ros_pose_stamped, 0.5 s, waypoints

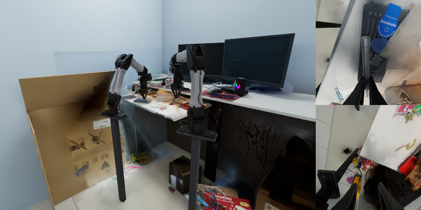R 199 -106 158, -1 2 -100, 100 10 0, 42. L 383 290 49, 4 0 -100, 97 22 4, 10. Camera -828 -527 450, 83 46 -31, 48 -88 -2
right_pose: {position: {x: 0.1989, y: -0.1056, z: 0.1576}, orientation: {x: -0.672, y: -0.740, z: -0.006, w: 0.010}}
right_gripper: {position: 0.0418}
left_pose: {position: {x: 0.3832, y: 0.2900, z: 0.0490}, orientation: {x: 0.623, y: 0.782, z: 0.014, w: 0.017}}
left_gripper: {position: 0.0096}

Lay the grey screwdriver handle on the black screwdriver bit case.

right_pose: {position: {x: 0.1992, y: -0.1054, z: 0.1574}, orientation: {x: -0.668, y: -0.744, z: -0.009, w: 0.006}}
right_gripper: {position: 0.0421}
left_pose: {position: {x: 0.3824, y: 0.2928, z: 0.0317}, orientation: {x: 0.625, y: 0.781, z: 0.008, w: 0.008}}
left_gripper: {position: 0.0000}
